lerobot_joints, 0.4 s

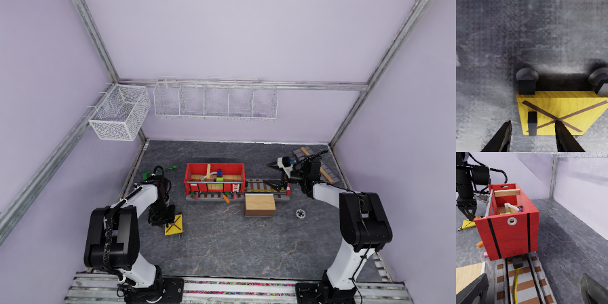R joints 4 111 60 23 -71 -26, 423 -119 154, 25 96 -16, 97 -25 0, 89. L joints 4 96 54 -57 1 -7, 232 315 27, -14 -3 -99, 20 -98 0, 42. Camera -51 50 859, 64 1 -77, 3 -100 1
{"right_j1.pos": 3.6, "right_j2.pos": 110.8, "right_j3.pos": 60.5, "right_j4.pos": 22.7, "right_j5.pos": -70.6, "right_j6.pos": -26.2, "right_grip.pos": 97, "left_j1.pos": 4.0, "left_j2.pos": 95.5, "left_j3.pos": 53.9, "left_j4.pos": -56.6, "left_j5.pos": 1.3, "left_j6.pos": -7.1, "left_grip.pos": 46}

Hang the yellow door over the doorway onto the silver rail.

{"right_j1.pos": 3.6, "right_j2.pos": 110.8, "right_j3.pos": 60.5, "right_j4.pos": 22.7, "right_j5.pos": -70.6, "right_j6.pos": -26.2, "right_grip.pos": 98, "left_j1.pos": 4.0, "left_j2.pos": 95.5, "left_j3.pos": 53.9, "left_j4.pos": -56.6, "left_j5.pos": 1.3, "left_j6.pos": -7.1, "left_grip.pos": 0}
